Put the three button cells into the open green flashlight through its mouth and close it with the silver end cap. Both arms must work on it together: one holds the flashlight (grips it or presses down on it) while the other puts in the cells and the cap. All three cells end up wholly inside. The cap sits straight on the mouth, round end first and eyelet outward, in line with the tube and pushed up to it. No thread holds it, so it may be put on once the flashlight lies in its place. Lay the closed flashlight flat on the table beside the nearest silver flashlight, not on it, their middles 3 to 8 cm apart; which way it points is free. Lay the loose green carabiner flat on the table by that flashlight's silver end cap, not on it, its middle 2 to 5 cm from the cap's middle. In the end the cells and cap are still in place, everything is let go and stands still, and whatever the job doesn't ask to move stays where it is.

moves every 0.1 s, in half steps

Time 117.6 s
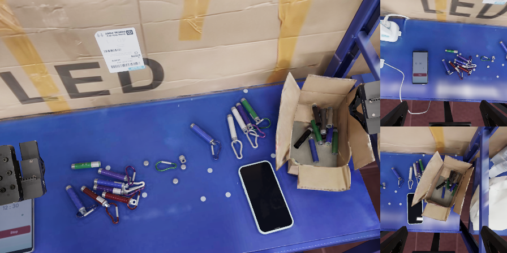C562 R569614319491588547598499521095 L434614291492589544598498522095

L502508504498510502460
L503518510496518503460
L504532519491532507460
L505544525489542509474
L506548531489550509484
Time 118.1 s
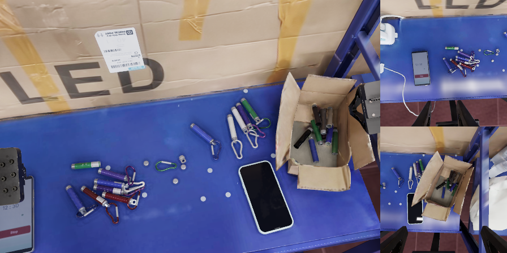C562 R569614319491588547598499521095 L434619293494591540600502510032

L510546531489556509500
L512542534491558509500
L514544534491560509500
L516546532491560509500
L517546530491558509500
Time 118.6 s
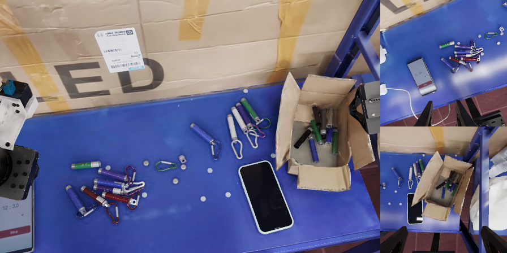C562 R569614319491588547598499521095 L435629298501595532597507477031

L515546530491558507500
L513546528489558507500
L513548528489558507500
L515548528489558509500
L515544528489558509500
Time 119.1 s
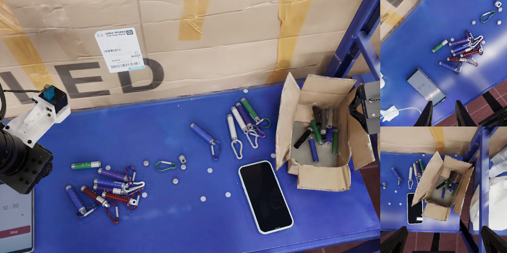C562 R569614319491588547598499521095 L436638303505597524584509446031

L513546526489558509500
L507546525487558510500
L505542525489558511500
L505538527489556511500
L505538527489556511500
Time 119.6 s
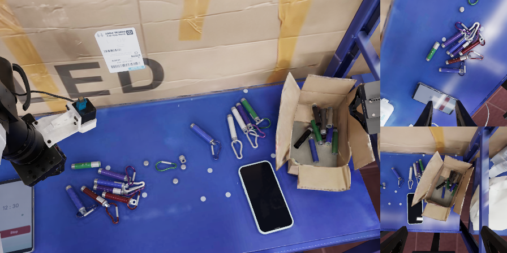C562 R569614319491588547598499521095 L438648308507599513560506421031

L505536525489556511500
L505538523489556511500
L504538521487556510500
L504536521487556510500
L502542520487554510500
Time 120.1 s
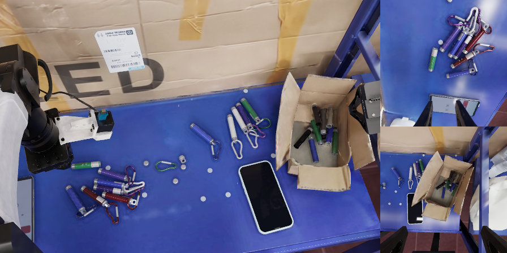C562 R569614319491588547598499521095 L438656314503600505531503405031

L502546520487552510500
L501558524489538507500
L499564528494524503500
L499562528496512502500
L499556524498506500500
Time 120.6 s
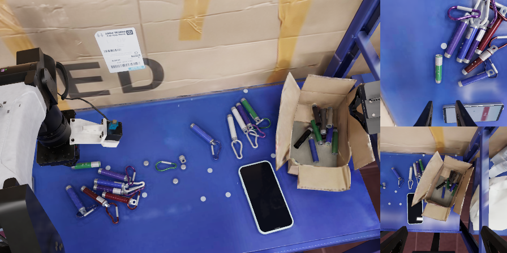C562 R569614319491588547598499521095 L437667320500600501514501401031

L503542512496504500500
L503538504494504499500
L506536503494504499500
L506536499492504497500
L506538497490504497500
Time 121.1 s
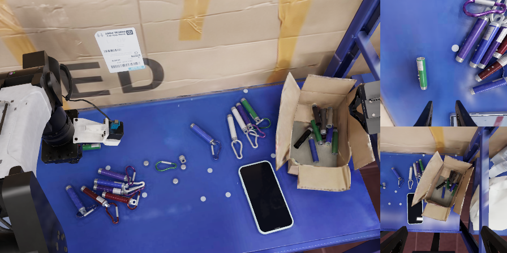C562 R569614319491588547598499521095 L437673323499600503514503401031

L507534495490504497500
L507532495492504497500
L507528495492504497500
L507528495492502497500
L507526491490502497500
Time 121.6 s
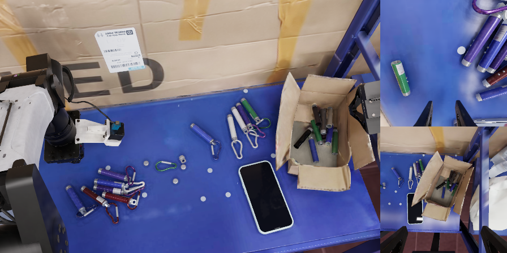C562 R569614319491588547598499521095 L436676325499600503513503401031

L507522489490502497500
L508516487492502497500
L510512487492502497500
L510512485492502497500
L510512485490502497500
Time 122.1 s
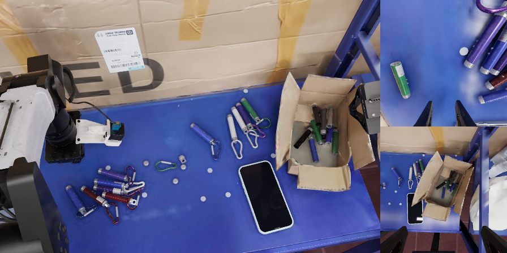C562 R569614319491588547598499521095 L436677325499600503513503401031

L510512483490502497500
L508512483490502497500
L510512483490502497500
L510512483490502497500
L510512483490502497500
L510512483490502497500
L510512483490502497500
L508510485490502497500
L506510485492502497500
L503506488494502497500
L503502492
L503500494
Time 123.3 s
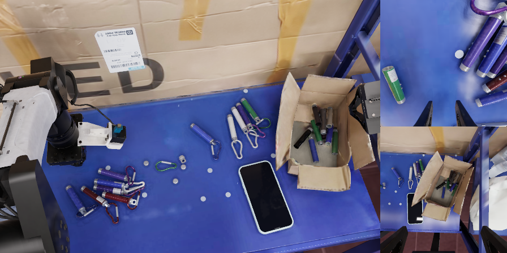C562 R569614319491588547598499521095 L437678324499600500512500401031

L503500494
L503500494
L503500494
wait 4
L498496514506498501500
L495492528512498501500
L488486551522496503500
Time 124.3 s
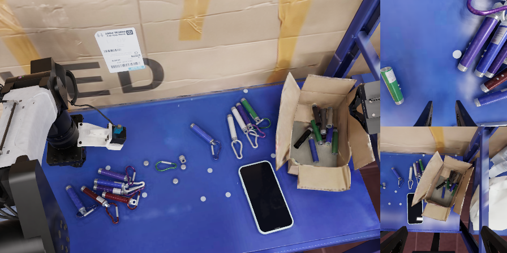C562 R569614319491588547598499521095 L437678324499600500512500401031

L484482569530494504500
L484482567530494504500
L484488569530494504500
L484492565528492503500
L484496565528492503500
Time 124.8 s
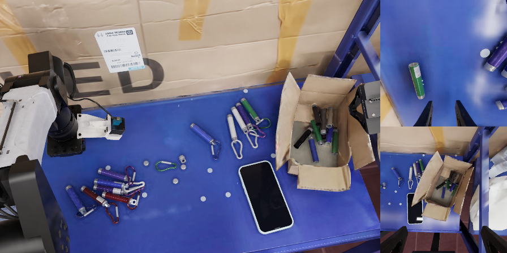C562 R569614319491588547598499521095 L435678332497599512512512401031

L485496559526492503500
L488496547520494500500
L489498541518494500500
L491500537516494500500
L491502539516494500500
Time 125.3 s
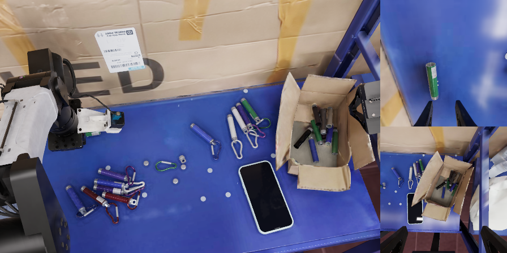C562 R569614319491588547598499521095 L434678337496598519513519403031

L491502537516492500500
L490504537516492500500
L492502531516494500500
L493500525512494499500
L494498519510494499500
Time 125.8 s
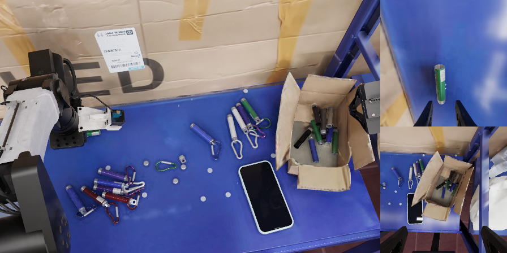C562 R569614319491588547598499521095 L434680339496597523514523404031

L494494519510494499500
L494494519510494499500
L494496517508494499500
L494496517508496499500
L494496515508496499500
L494496515508496499500
L494496515508496499500
L494494515508496499500
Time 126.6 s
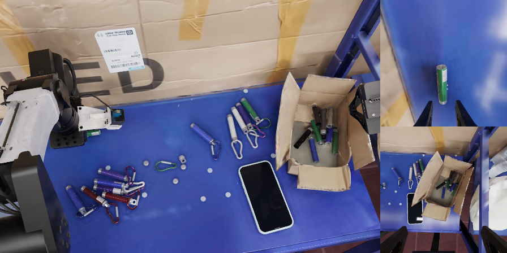C562 R569614319491588547598499521095 L434680340496597524514524404031

L494494515508496499500
L494496513506496499500
L495496511506496501500
L495496511506496501500
L493496511506496501500
L495496509504496500500
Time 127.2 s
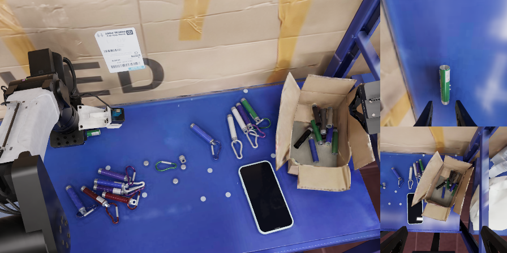C562 R569614319491588547598499521095 L434680341496597525514525404031

L495496509504496500500
L495496509504496500500
L495496509504496500500
L495496509504496500500
L495496509504496500500
L495496509504496500500
L495496507
L495496507
L495496505
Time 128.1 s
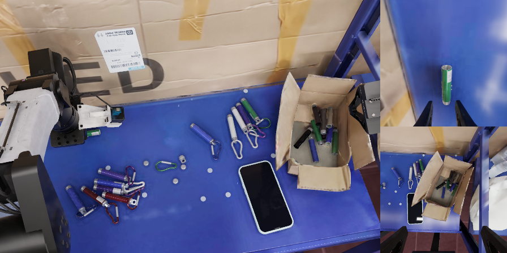C562 R569614319491588547598499521095 L434680341495597525515526405031

L495496505
L495496505
L491496507
L487496508
L487496508
L487494508
L489490507
L489490507
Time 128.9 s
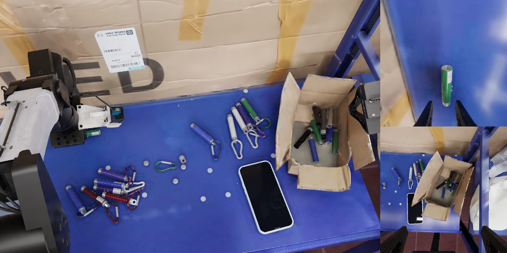C562 R569614319491588547598499521095 L433680341495597525516525405031

L489490507
L491490507
L491490507
L491490507
L491490507
L491490507
L491492507
L494494503
L496496502
L498498502
L498498502
L498498502
L498498502
L498498502
L498498502
L498496502
L498498502
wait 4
L498504502
L498510500498500500500
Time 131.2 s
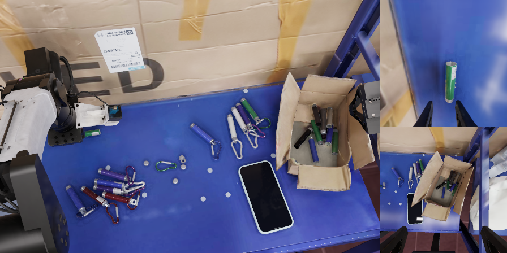C562 R569614319491588547598499521095 L432680342495596526516527405031

L500514498
L500520496494500497500
L501522494494500497500
L501524494494500497500
L503522492494500497500
